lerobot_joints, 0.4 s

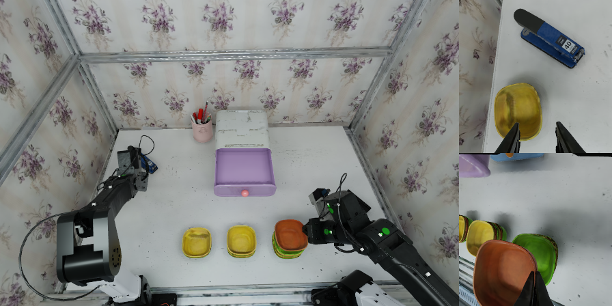R joints 27 44 42 -56 -9 26, 169 -189 150, 41 38 -83, 15 -93 -35, 3. L joints 7 90 56 -15 -16 13, 397 395 97, 57 33 -76, 9 -94 -34, 39. Camera -129 51 877, 64 -2 -77, -3 -100 0
{"right_j1.pos": 26.9, "right_j2.pos": 43.6, "right_j3.pos": 42.1, "right_j4.pos": -56.1, "right_j5.pos": -8.9, "right_j6.pos": 25.6, "right_grip.pos": 3, "left_j1.pos": 6.8, "left_j2.pos": 90.0, "left_j3.pos": 55.9, "left_j4.pos": -15.0, "left_j5.pos": -15.6, "left_j6.pos": 13.4, "left_grip.pos": 41}

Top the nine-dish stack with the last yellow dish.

{"right_j1.pos": 26.9, "right_j2.pos": 43.4, "right_j3.pos": 42.1, "right_j4.pos": -56.1, "right_j5.pos": -8.9, "right_j6.pos": 25.6, "right_grip.pos": 0, "left_j1.pos": 8.6, "left_j2.pos": 94.8, "left_j3.pos": 49.3, "left_j4.pos": -2.4, "left_j5.pos": -13.4, "left_j6.pos": 14.7, "left_grip.pos": 43}
